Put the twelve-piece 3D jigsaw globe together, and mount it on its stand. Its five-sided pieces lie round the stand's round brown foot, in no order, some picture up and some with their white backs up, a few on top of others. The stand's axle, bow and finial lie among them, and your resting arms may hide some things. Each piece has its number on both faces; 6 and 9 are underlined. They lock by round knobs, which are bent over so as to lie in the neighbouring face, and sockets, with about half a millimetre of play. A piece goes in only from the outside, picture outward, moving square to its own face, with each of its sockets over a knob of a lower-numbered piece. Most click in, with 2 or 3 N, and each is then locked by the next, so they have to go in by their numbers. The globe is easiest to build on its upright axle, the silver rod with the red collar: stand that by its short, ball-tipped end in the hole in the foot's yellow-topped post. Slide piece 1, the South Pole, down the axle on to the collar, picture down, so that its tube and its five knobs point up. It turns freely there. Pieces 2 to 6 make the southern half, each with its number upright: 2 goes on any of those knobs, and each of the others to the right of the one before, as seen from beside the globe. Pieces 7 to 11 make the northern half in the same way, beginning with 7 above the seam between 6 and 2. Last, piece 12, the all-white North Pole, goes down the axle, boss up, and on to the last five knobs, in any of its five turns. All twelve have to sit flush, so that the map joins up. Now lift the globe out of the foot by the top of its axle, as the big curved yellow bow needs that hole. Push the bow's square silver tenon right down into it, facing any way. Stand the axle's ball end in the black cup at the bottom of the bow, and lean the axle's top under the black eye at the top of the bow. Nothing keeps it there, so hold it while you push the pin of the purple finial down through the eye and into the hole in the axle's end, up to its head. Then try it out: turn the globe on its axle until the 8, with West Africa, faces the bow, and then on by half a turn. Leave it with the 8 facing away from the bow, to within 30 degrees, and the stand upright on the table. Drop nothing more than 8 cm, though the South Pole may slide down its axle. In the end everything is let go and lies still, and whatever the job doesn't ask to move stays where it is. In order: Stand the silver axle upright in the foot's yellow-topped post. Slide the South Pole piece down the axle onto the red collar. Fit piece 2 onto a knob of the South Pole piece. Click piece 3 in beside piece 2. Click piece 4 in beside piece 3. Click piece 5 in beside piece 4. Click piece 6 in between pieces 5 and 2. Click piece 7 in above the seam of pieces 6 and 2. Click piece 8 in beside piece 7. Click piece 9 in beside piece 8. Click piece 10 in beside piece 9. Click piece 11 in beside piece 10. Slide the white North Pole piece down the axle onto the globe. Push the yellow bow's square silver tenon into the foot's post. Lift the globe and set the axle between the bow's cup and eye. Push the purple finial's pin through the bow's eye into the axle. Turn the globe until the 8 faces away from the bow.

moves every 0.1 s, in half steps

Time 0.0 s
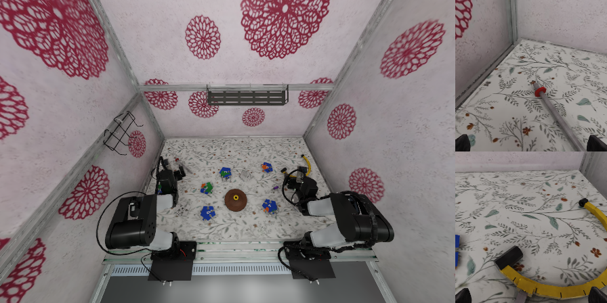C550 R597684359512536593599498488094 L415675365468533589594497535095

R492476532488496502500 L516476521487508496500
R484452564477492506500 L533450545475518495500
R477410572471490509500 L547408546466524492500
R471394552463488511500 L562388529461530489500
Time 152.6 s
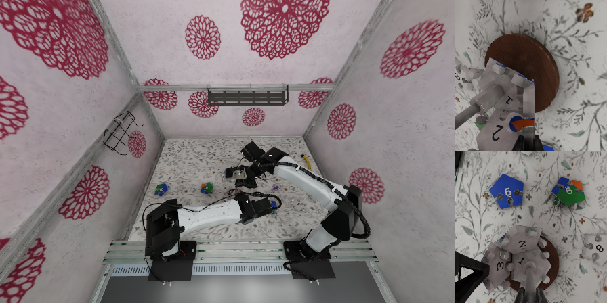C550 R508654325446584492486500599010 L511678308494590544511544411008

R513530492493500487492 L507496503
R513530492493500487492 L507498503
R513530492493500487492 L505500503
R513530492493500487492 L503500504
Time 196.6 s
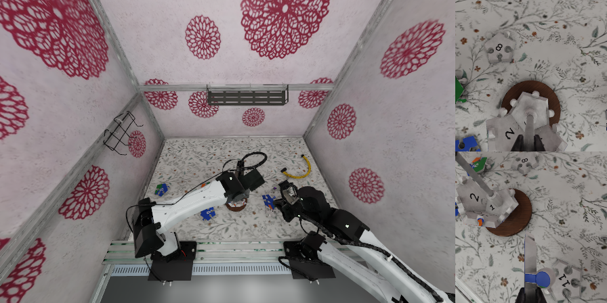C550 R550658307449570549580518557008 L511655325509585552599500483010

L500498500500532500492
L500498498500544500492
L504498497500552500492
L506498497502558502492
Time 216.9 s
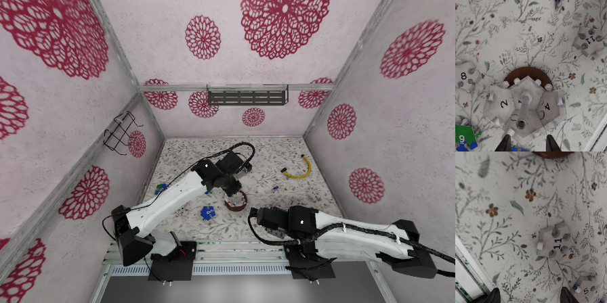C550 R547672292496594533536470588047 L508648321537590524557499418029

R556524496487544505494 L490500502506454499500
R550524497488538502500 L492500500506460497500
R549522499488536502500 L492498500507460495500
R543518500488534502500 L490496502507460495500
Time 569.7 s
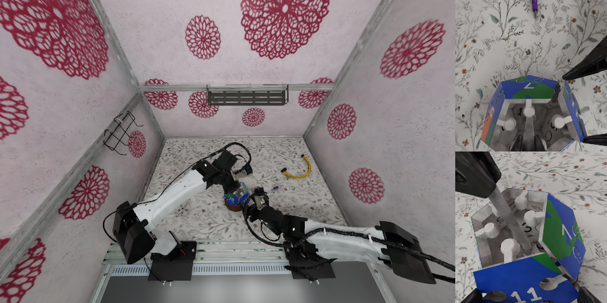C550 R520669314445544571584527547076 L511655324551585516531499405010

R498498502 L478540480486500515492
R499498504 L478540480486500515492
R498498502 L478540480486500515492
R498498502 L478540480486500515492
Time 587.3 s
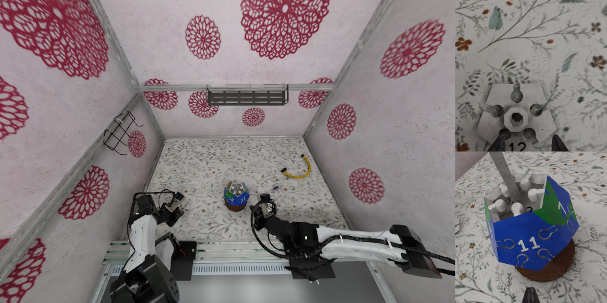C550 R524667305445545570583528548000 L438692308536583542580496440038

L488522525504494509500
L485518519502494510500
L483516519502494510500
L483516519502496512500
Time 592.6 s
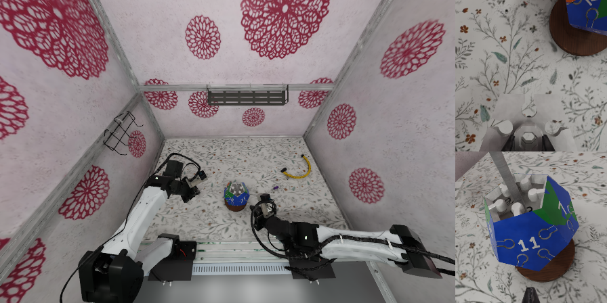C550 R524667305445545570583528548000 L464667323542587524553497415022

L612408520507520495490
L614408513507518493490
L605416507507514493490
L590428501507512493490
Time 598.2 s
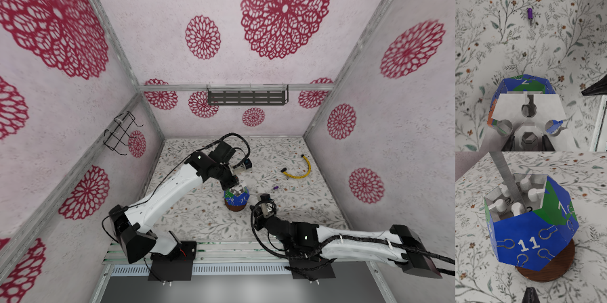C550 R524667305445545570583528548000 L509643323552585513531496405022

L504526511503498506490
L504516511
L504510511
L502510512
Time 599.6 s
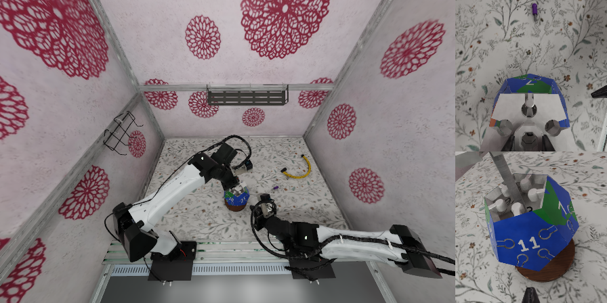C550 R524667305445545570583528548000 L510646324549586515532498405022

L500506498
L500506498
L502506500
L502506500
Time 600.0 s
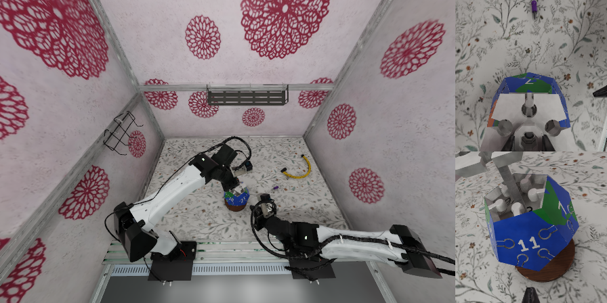C550 R524667305445545570583528548000 L510648324549586514532497405022

L500508500
L500510500
L500506500
L500504500
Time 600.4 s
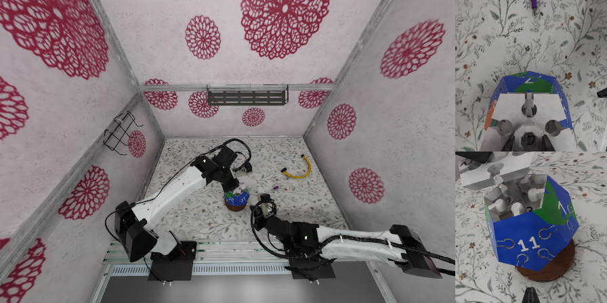C550 R524667305445545570583528548000 L510651324548587514532497405022

L500504500
L500506498
L500506500
L500504500
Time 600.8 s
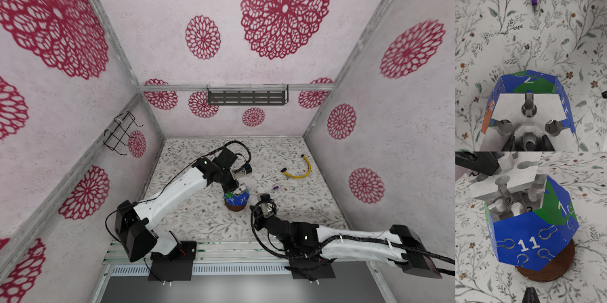C550 R524667305445545570583528548000 L510654324548587513532497405022

L500502500
L500502500
L500502500
L500498498
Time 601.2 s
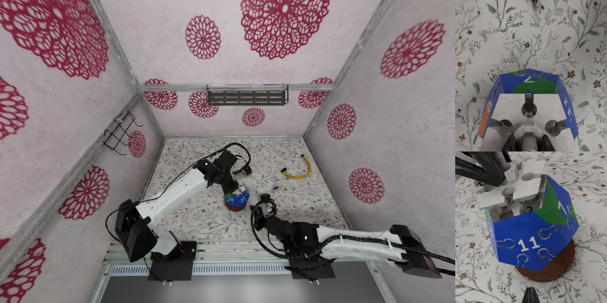C550 R524667305445545570583528548000 L510657324548587513532497405022

L500492498
L500486500
L500484498
L500484498
L500484498
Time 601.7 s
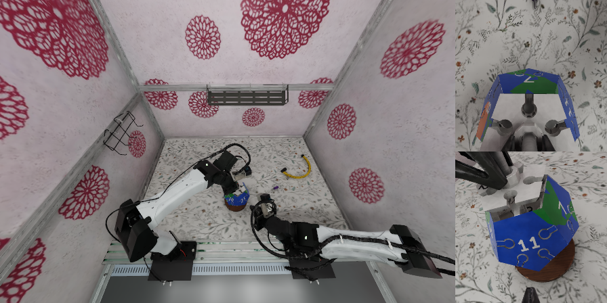C550 R524667305445545570583528548000 L510658324548587513532497405022

L498484498
L498488500
L498494500
hold
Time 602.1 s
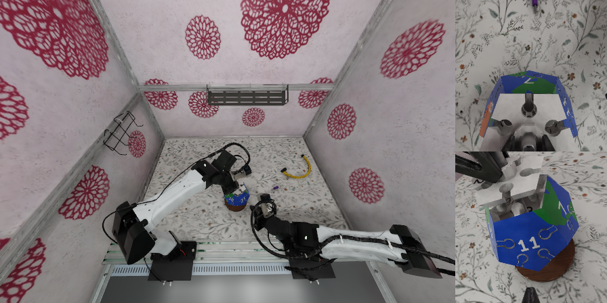C550 R524667305445545570583528548000 L510656324549586515532498405022

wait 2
L500508500
L500516500502500500490
L500520500
L500518502
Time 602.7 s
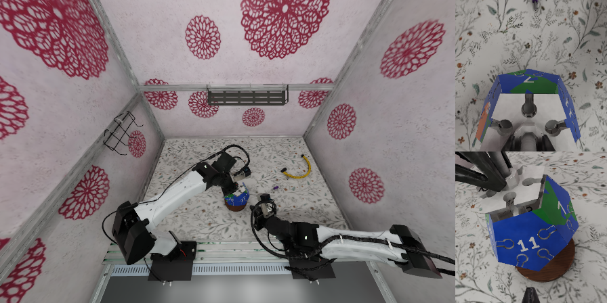C550 R524667305445545570583528548000 L510658324549586514532498405022

L500510502
L500508502
L500508500
L500508500
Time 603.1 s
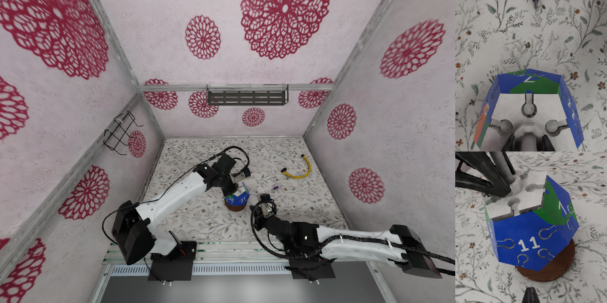C550 R524667305445545570583528548000 L510660324550585515532498405022

L493518493497500505490
L486530488492500510490
L478542482486500515490
L473552475483500519490
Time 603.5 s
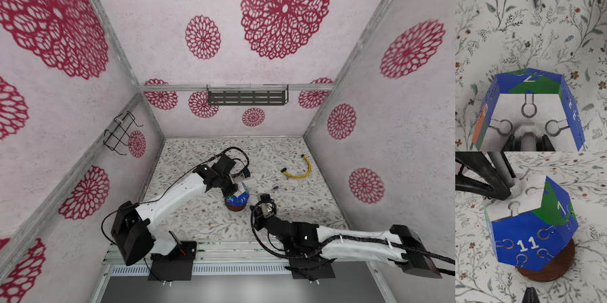C550 R524667305444545570583528548000 L509661324550585515532498405022

L473548477485500517490
L473546477485498517490
L473544477483498517490
L473544475483500519490
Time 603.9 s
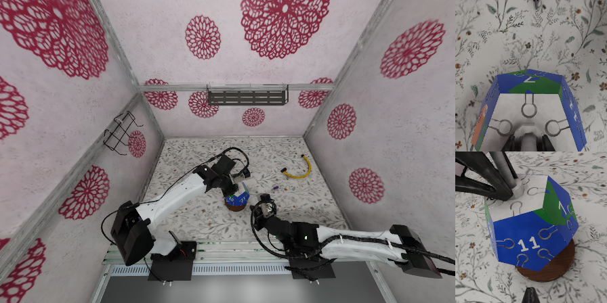C550 R524667305444545570583528548000 L510661324550585515532499405022

L473544475483500519490
L486520488492500510490
L500496500500500502490
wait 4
L500498500498500502519
L500498500498500502519
L500498502500500500517
L503496506
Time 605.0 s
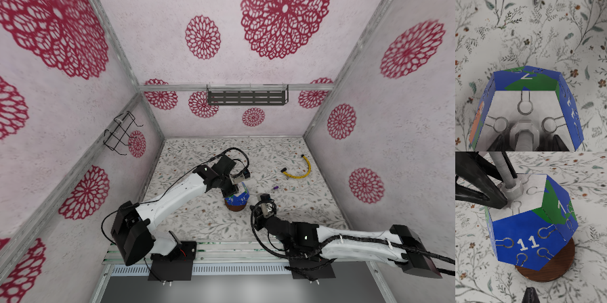C550 R524667305444545570583528548000 L509662323549586515532498405039

L505496507
L505496507
R526510509492512491514 L493478503
R552518519486524482507 L478458502
R574524527481532473506 L464436494
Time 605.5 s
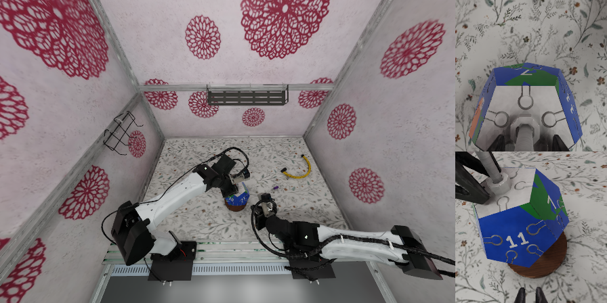C550 R528669306450550570586526543008 L508661323547587513532497405039

R584522533478538470500 L455414488505500493500
R566518524483528477500 L467422486506502491500
R568522526483528473505 L466430470507502480500
R571524529480530469505 L464444460505504475500
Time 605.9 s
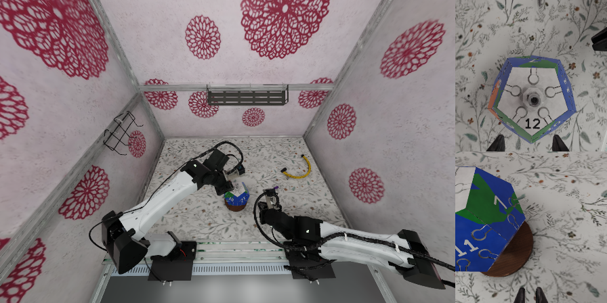C550 R537671311467560573594519527011 L502651322549585517535499406039

R576514547476534468506 L462464448507504464500
R573508553472534471500 L467482441508504458500
R554508537475522476500 L487492454509506462500
R549508535474516479505 L503486473511506459500
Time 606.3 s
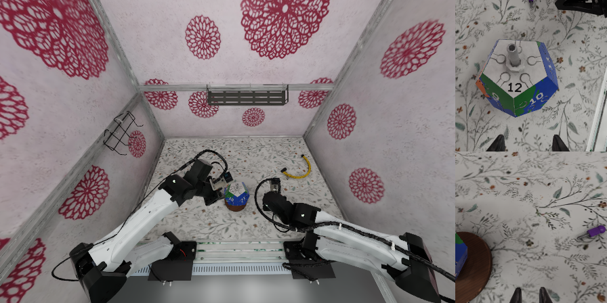C550 R547671321488570570599511506016 L494651313559578519535496407039

R550506539472512481505 L514480485512504457500
R552502549472514483500 L510482486512502457500
R556500549473514485505 L512478490513504461500
R555504543471512487505 L516472497514504465500
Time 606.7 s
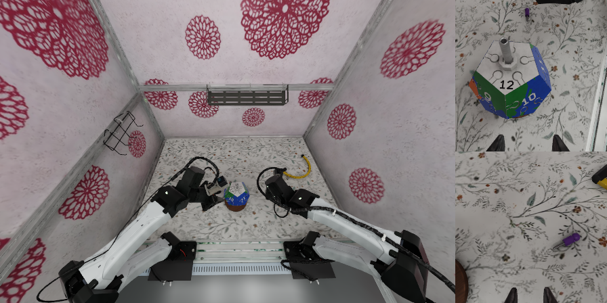C550 R556670331501577563600505493023 L492652310569569522536494407039

R563504543470512489500 L519474503512506467500
R567506540470512491500 L519478503511506470500
R568506536469510496500 L516480501511506471500
R567506534469510498500 L516478501511506471500
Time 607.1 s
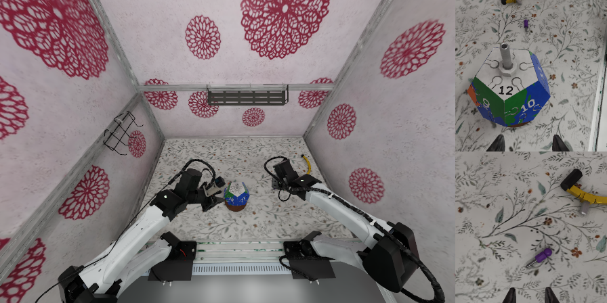C550 R567670341509584554598502480024 L493653310574563523535492407039

R544506516475502499500 L514476501512504475500
R543506512476502500508 L518476509513506473500
R549506513474506503508 L521478514514506469500
R566504526472512503500 L522482518516508464500
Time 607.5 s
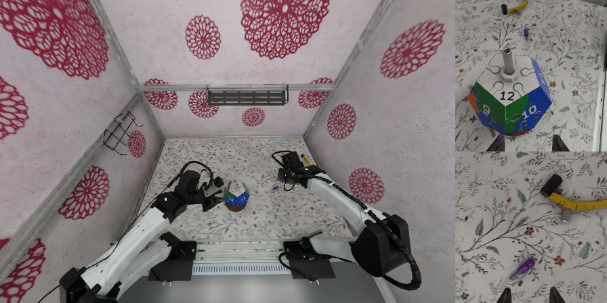C550 R576670347512588546596502473031 L494654312578557524535492407039

R548504515478508502500 L521478512515508471500
R543506512476506504505 L526470521520510468500
R547504514475508507505 L530468531524512463500
R562502529473512509500 L532478541525512459500
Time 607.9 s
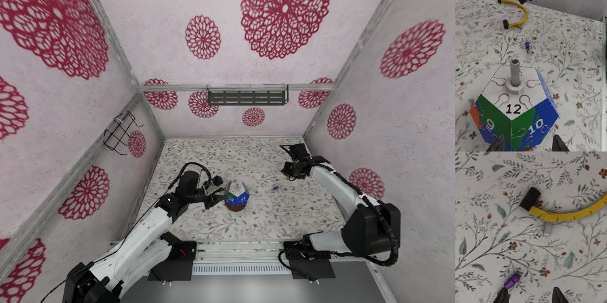C550 R586669353513591539594502465036 L496655316584548525534491406039

R571504533472516511500 L527478538527514458500
R564508529470516512500 L524468530533516457500
R560510527468516514500 L521458525537518456500
R561514521468516516500 L517454513532516464500
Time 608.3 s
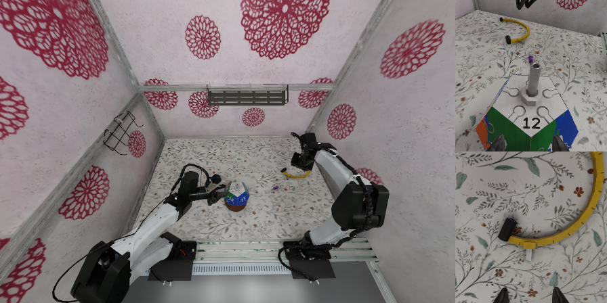C550 R598668363513595530588503453036 L498659321590535526530492405039

R564518514466518516500 L513452504527514472500
R565522508467518518500 L509450494523512479500
R565528502467518518500 L505460493519510484500
R566534494467518520500 L502472491514508489500
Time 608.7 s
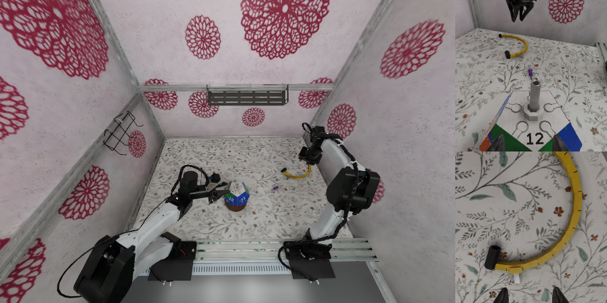C550 R612669371510597521581504442036 L500655322593527525527496404039

R565536490468518522500 L500476492512506490500
R564540482470520522500 L500482492509506492500
R559540479470518524500 L501484494507504495500
R550540472472516524500 L500486498506502497500
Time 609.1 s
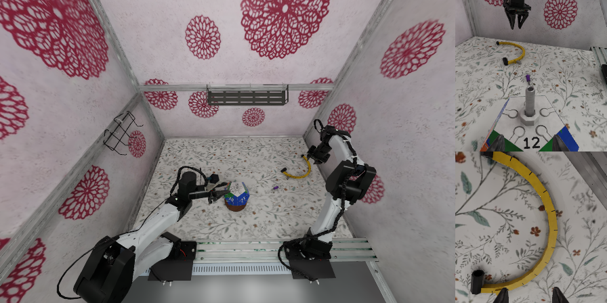C550 R626674374505599513573505432036 L500653321594523523524498403039

R529532470475510519500 L500492498
R512536467477508519500
R502538467479504516500
R499536474483504515500
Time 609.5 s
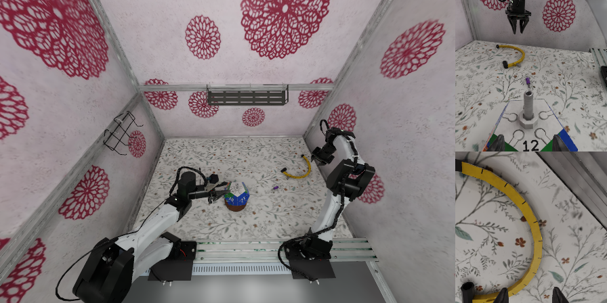C550 R631677373502600508569505428036 L500652321595522523524500403039

R491538475484502513500 L500504502
R492536477486502511500
R490536478486500511500
R488540478486500511500
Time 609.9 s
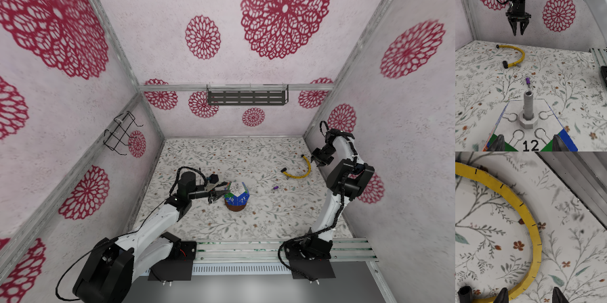C550 R632679373500600507569505427036 L500652321595522523524500403039

R487544476486500511500
R487546476485500509500
R489546476485500509500
R490536479487500508500
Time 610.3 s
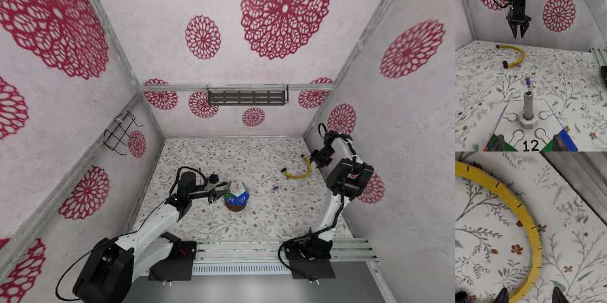C550 R632683372500600506569505427036 L500652321595522523524500403039

R490530479487500508500
R490526478487500508500
R487526476485500509500
R487526474485500509500
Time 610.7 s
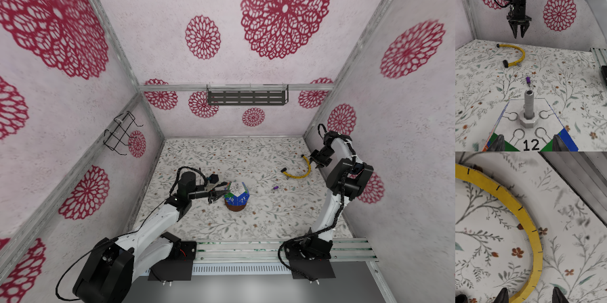C550 R632684373500600507569505427036 L500653321595522524524499403039

R487522476485500509500
R490514479489500508500
R493506485493500505500
R499498492
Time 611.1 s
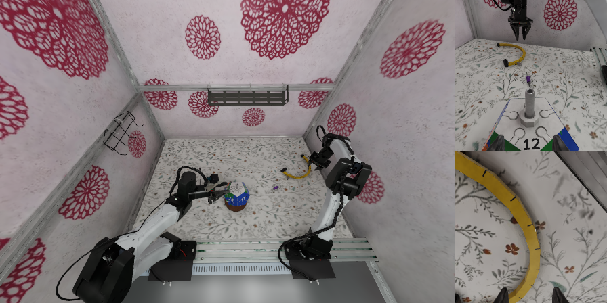C550 R631687370496600502568504427036 L500653321594523524525499403039

R499496496
hold
hold
R500496502
R501496504
R500496502
R500496502
R500498502
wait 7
R498520498504500497500 L523502504
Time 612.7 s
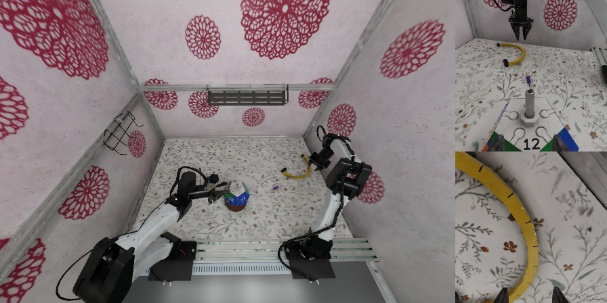C550 R630687370496600501568503427036 L500653322594523524525499403039

R493536495506500497500 L542506508502500498500
R493542495509500494500 L555504512
R500516508515500493500 L541490515507498495500
R506498523519500490500 L534476520511496494500
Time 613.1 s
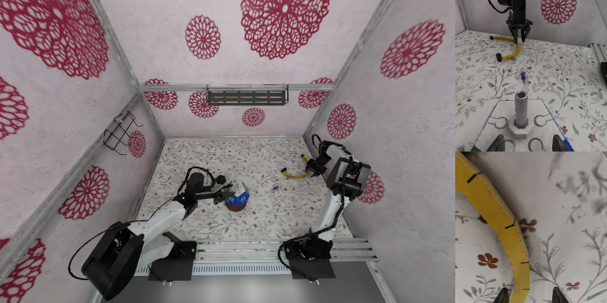C550 R629698365494600498568502427036 L506658322594526522523496403039

R509490529519502490500 L530472521513496493500
R506494523513502493500 L532478516511498494500
R503496516509502496500 L525484512507498495500
R501496514507500497500 L514484510507498495500
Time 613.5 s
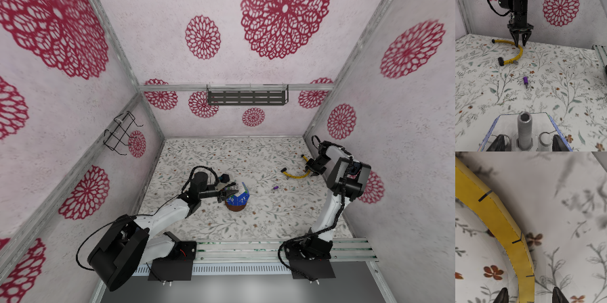C550 R630699367496600502568504427036 L510658323594525522524497403039

R500502510506500497500 L510480508507498495500
R500500508506502497500 L507478507507498495500
R500504508 L507480505507500495500
R498506509 L507482503507500495500
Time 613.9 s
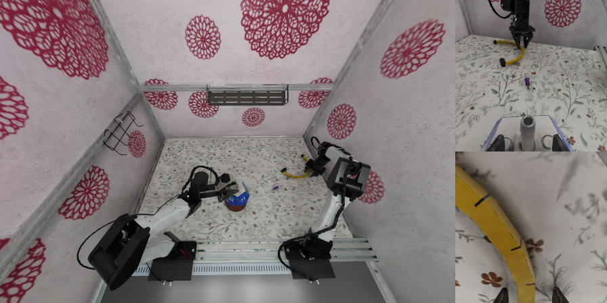C550 R630700367497600503568504427036 L510657324594525523525498403039

R500502510 L507482503507500495500
R500502510 L505484503505500495500
R500502510 L502488502
R500502510 L502494502
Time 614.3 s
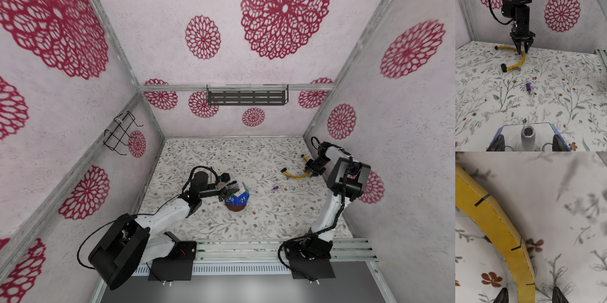C550 R630700367497600503568504427036 L511655324595522524525500403039

R500502510
R500502508
R500502508
R500502508
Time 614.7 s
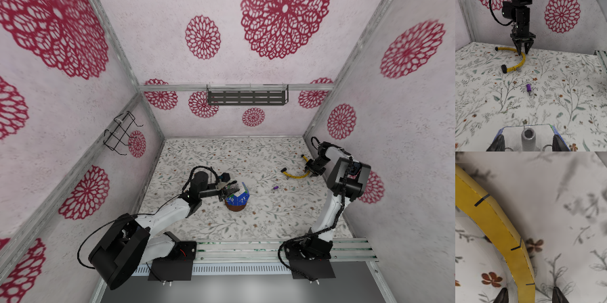C550 R630700367497600503568505427036 L511655324595522524525500403039

R500502508
R500502508
R500502508502500498464
R500502508502500498464
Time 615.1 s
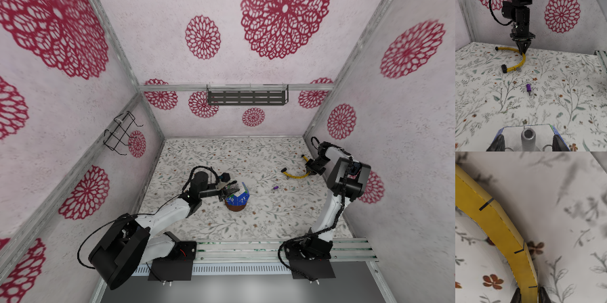C550 R630700368498600505568505427013 L511655324595522524525500403039

R497502507502500500486
R498502500498500500490
R500502498498500500490
R500502498498500500490
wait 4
L500502500500500500461
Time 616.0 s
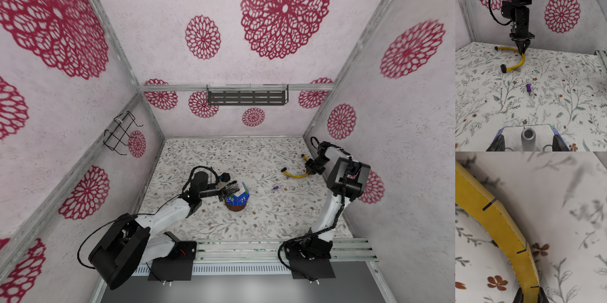C550 R630700369498600505568505427011 L511655324595522524525500403029

L500502500500500500461
L500500500500500500483
L498500500500500500492
L498500500500500500492
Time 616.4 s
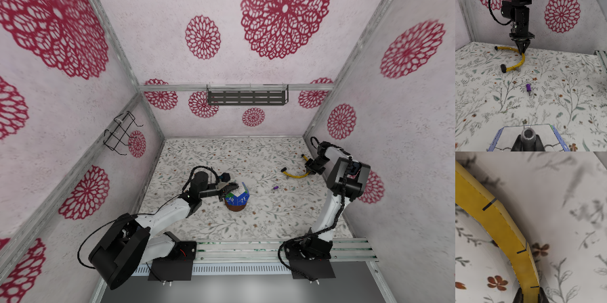C550 R630700369498600505568505427011 L511655324595522524525500403009

L500500500500500500492
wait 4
R500492500 L500498498
R500484500 L500494500
R500474500 L498490500
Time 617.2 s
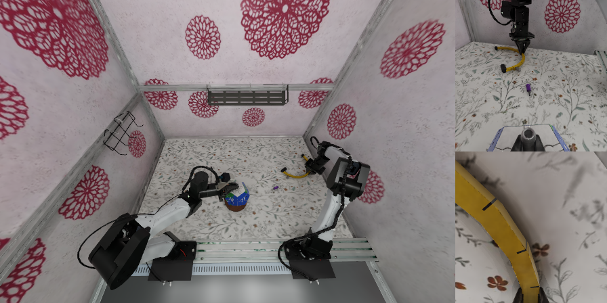C550 R630700369498600504568505427011 L511655324595522524525500403009

R500466500 L500486500
R500462502 L500482498
R500458500 L500478498
R500456500 L498472498
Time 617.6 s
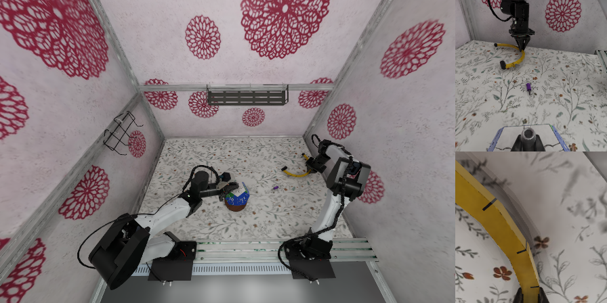C550 R630697369497600504568505427011 L512655325594523524525499403010

R500454498 L497466496
R500460498 L497458496
R500468498 L497452494
R500474498 L497444494505502495492
